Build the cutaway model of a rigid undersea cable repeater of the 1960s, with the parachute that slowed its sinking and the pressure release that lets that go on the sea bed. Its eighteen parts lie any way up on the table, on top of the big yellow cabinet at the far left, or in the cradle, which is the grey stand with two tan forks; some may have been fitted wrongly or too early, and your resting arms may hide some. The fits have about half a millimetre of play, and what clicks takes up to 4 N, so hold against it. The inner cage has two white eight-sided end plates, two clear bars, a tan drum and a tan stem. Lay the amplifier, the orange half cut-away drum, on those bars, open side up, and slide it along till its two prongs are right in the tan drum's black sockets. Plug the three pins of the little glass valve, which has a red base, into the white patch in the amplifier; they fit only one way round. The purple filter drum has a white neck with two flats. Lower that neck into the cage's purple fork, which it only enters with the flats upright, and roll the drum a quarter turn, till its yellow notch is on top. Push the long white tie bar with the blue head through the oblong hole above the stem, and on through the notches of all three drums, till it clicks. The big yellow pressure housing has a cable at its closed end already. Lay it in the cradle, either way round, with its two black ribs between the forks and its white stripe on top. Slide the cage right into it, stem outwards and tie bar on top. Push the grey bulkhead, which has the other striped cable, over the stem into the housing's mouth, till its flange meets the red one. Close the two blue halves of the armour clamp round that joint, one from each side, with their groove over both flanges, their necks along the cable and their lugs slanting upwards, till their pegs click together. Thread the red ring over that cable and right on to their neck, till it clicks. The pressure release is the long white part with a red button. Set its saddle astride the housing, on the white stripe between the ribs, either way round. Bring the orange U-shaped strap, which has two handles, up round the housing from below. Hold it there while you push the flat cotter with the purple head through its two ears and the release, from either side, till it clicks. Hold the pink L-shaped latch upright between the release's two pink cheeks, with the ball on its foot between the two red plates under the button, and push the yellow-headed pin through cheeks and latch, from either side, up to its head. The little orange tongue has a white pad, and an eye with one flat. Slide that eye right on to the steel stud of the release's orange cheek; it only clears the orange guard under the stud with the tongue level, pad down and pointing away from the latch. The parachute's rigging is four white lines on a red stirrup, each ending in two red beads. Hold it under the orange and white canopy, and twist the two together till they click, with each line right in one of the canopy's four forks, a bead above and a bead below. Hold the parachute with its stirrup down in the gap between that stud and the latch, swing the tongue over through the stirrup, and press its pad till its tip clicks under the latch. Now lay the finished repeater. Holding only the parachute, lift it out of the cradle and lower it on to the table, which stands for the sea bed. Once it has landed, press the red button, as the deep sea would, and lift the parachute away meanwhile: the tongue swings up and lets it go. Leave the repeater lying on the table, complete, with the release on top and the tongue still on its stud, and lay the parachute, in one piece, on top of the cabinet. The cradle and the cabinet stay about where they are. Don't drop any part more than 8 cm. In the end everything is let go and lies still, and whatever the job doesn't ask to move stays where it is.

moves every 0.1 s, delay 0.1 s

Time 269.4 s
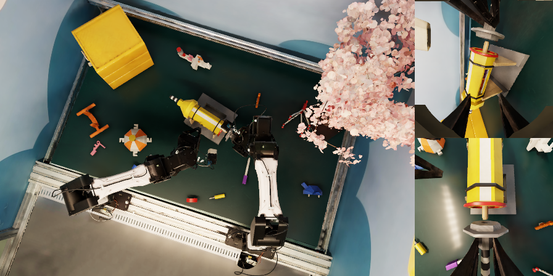C583 R525820297457586528555501583022 L492813299547555570490581443050

hold
R496501501500499501490
R493502503
R493502503
R493502505
R490502505
R490502506
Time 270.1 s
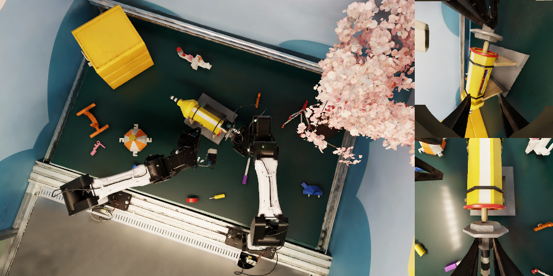C583 R525819298456585528554500584022 L492813299547555570490581443050

R490502507
R489502509
R488502510
R489501510
R491501508
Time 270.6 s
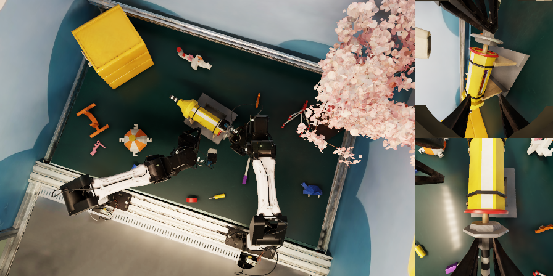C583 R523820298456586528554500584022 L492813299547555570490581443050

R493501507
R494502506
R494502506
R494502506
R496501505
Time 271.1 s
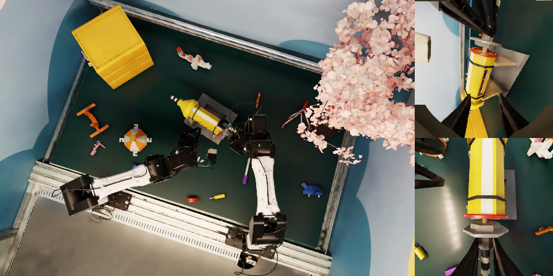C583 R522820299456585528554500584022 L492813299547555570490581443050

R498501503
hold
hold
hold
R499500502
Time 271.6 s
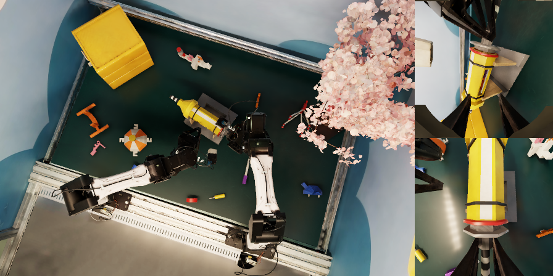C583 R521820300456585527554501584022 L492813299547555570490581443050

R496500503
R494500504
R494501504
R494499505502499501490
R494497505503499501490
R494496505503498502490
